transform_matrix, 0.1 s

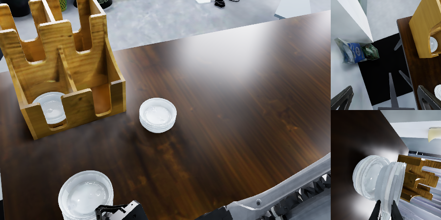R 99 24 85, 72 48 -50, 40 30 87, 16. L 278 361 313, 49 3 -87, 1 -100 -3, 93. Camera -83 7 554, 63 -21 -75, -21 -97 10
right matrix: -0.565 0.403 0.720 0.099 0.825 0.295 0.482 0.024 -0.018 0.866 -0.499 0.085; gripper: 0.016
left matrix: 0.874 0.006 0.486 0.278 -0.009 -1.000 0.028 0.361 0.486 -0.029 -0.873 0.313; gripper: 0.093

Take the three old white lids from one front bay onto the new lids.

right matrix: -0.576 0.434 0.693 0.099 0.817 0.323 0.477 0.030 -0.017 0.841 -0.541 0.067; gripper: 0.012
